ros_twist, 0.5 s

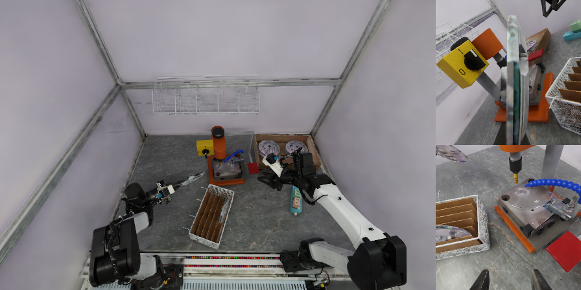R 298 -165 205, 46 73 -51, 82 -57 -9, 38. L 314 195 187, 42 -91 -2, -74 -33 -59, 6. Camera -93 58 882, 66 -5 -75, -10 -99 -2

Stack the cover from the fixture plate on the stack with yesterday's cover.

right_twist: {linear: {x: -0.055, y: 0.058, z: 0.045}, angular: {x: -0.28, y: -1.63, z: 0.79}}
right_gripper: {position: 0.074}
left_twist: {linear: {x: -0.064, y: -0.131, z: 0.056}, angular: {x: -0.73, y: 1.65, z: -0.04}}
left_gripper: {position: 0.000}
